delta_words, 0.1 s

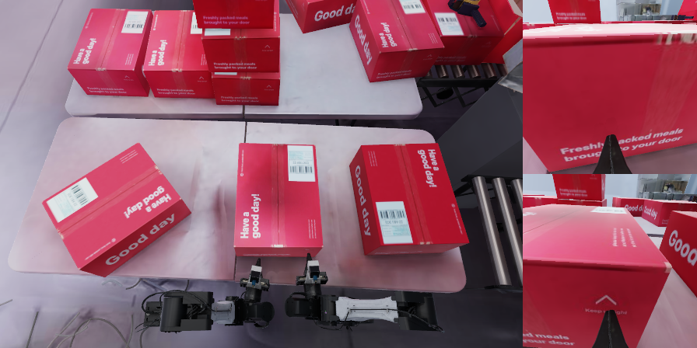R 174 1107 194, -3 12 99, 100 -3 4, 0. L -2 1143 182, 17 12 98, 99 1 -17, 0. Camera 1248, 1 91 42, 100 -1 0

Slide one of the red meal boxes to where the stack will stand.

R right 0 L left 6 down 3 near 10 cw 1
